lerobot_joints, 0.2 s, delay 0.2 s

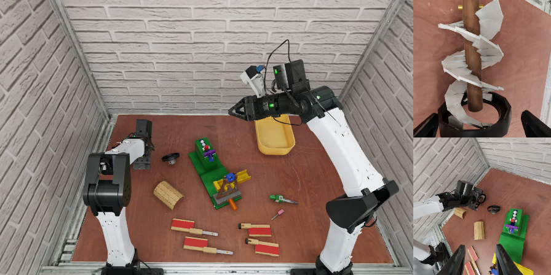R joints 26 107 131 -62 -32 10, 386 -20 398, 35 77 -53, 63 -62 -47, 38. L joints -1 114 76 -22 -16 -92, 474 345 59, 46 27 -84, 87 3 49, 93. Camera -131 70 901, 63 0 -77, 0 -100 0
{"right_j1.pos": 26.2, "right_j2.pos": 107.3, "right_j3.pos": 131.1, "right_j4.pos": -62.5, "right_j5.pos": -32.0, "right_j6.pos": 9.8, "right_grip.pos": 41, "left_j1.pos": -0.8, "left_j2.pos": 114.1, "left_j3.pos": 75.7, "left_j4.pos": -22.5, "left_j5.pos": -16.2, "left_j6.pos": -92.4, "left_grip.pos": 100}

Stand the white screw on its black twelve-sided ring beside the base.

{"right_j1.pos": 26.2, "right_j2.pos": 107.3, "right_j3.pos": 131.1, "right_j4.pos": -62.5, "right_j5.pos": -32.0, "right_j6.pos": 9.8, "right_grip.pos": 38, "left_j1.pos": -0.2, "left_j2.pos": 115.8, "left_j3.pos": 73.7, "left_j4.pos": -19.2, "left_j5.pos": -16.3, "left_j6.pos": -92.3, "left_grip.pos": 99}
